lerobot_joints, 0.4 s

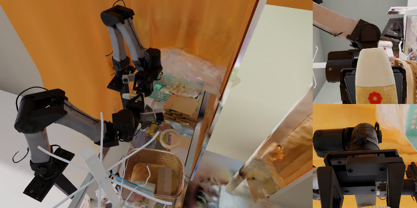R joints 35 106 46 59 -62 90, 254 55 194, -14 99 0, -2 -1 -100, 32. L joints -18 89 27 63 78 90, 230 62 207, -9 -100 0, 5 -1 -100, 60. Camera 519 -435 820, -24 60 -77, 93 37 0
{"right_j1.pos": 35.5, "right_j2.pos": 106.1, "right_j3.pos": 45.6, "right_j4.pos": 59.3, "right_j5.pos": -62.5, "right_j6.pos": 89.9, "right_grip.pos": 34, "left_j1.pos": -17.8, "left_j2.pos": 88.6, "left_j3.pos": 27.4, "left_j4.pos": 63.4, "left_j5.pos": 77.5, "left_j6.pos": 90.2, "left_grip.pos": 63}

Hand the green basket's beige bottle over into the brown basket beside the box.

{"right_j1.pos": 31.4, "right_j2.pos": 100.4, "right_j3.pos": 43.7, "right_j4.pos": 48.8, "right_j5.pos": -63.7, "right_j6.pos": 83.4, "right_grip.pos": 21, "left_j1.pos": -10.3, "left_j2.pos": 84.3, "left_j3.pos": 20.9, "left_j4.pos": 66.0, "left_j5.pos": 78.5, "left_j6.pos": 82.1, "left_grip.pos": 63}
